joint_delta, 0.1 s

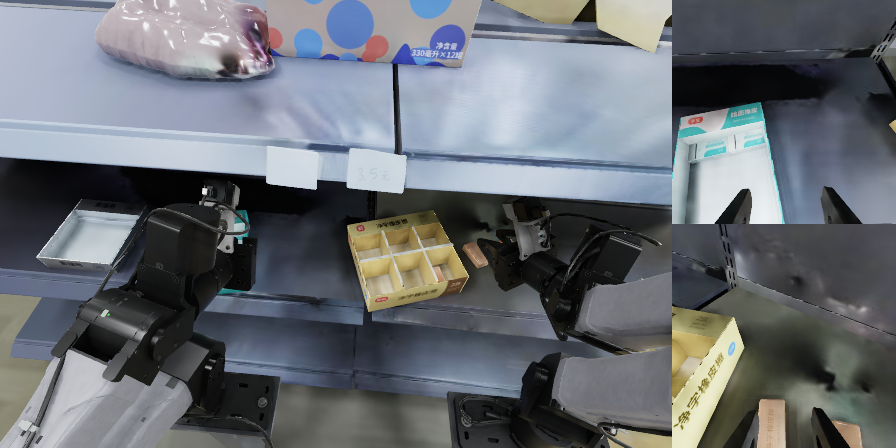R joints -21 73 6 35 -41 -30, 287 -216 64, 83 39 -40, 46 -88 10, 38. L joints -16 10 15 -39 -11 -7, 201 211 113, 83 -4 -55, -5 -100 0, 49. Camera -125 41 574, 64 3 -77, 8 -100 2

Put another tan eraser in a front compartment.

R481553502528453461501 L500500500500500500501
